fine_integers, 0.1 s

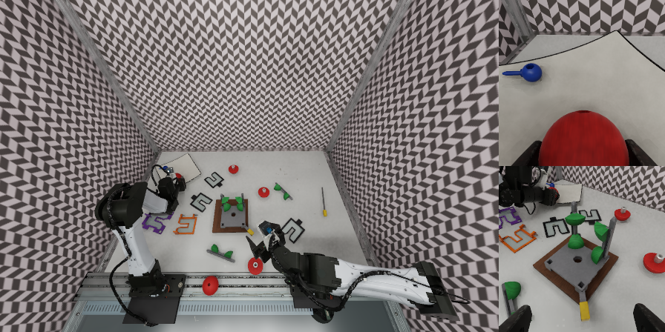R 150 -80 186, 74 57 -36, 62 -79 2, 81. L 490 367 39, 90 25 -36, 23 -97 -9, 62. Camera -45 -55 799, 63 1 -77, 0 -100 -1
14984,-8031,18612,-21959,-7740,-15204,8067,49029,36723,3864,-24228,-2076,-16465,6220

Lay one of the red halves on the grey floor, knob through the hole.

14985,-8034,18602,-21963,-7738,-15206,7990,49026,36722,7105,-24214,-2079,-16485,4942
